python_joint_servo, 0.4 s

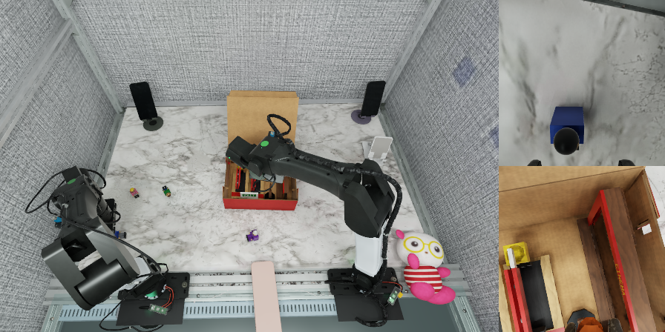R joints 52 111 93 -65 32 64, 314 -52 127, 48 -25 -84, -28 -95 12, 17. L joints 37 74 46 -56 -8 -63, 161 452 69, 1 17 -99, 98 17 4, 46. Camera -144 30 856, 55 -1 -84, -2 -100 0
right.servo_j([0.905, 1.929, 1.618, -1.127, 0.561, 1.123])
right.gripper.move(0.017)
left.servo_j([0.637, 1.291, 0.806, -0.982, -0.132, -1.105])
left.gripper.move(0.046)

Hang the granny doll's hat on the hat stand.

right.servo_j([0.905, 1.929, 1.618, -1.126, 0.561, 1.123])
right.gripper.move(0.002)
left.servo_j([0.641, 1.299, 0.800, -1.004, -0.149, -1.100])
left.gripper.move(0.047)
